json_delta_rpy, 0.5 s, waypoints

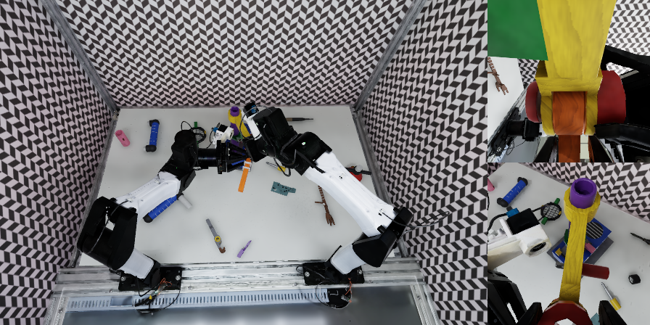R 345 -33 308, 63 35 -69, 52 -85 4, 50. L 300 -15 281, -1 -100 -1, -1 -1 100, 29. Camera -92 19 943, 49 -3 -87, -3 -100 2

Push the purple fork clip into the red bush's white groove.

{"right": {"position": {"x": -6.1, "y": -0.9, "z": 12.8}, "rotation": {"roll": 0.7, "pitch": 0.0, "yaw": 0.7}, "grip": 0.52}, "left": {"position": {"x": 0.1, "y": -0.4, "z": -0.6}, "rotation": {"roll": 0.1, "pitch": 0.1, "yaw": -0.3}}}
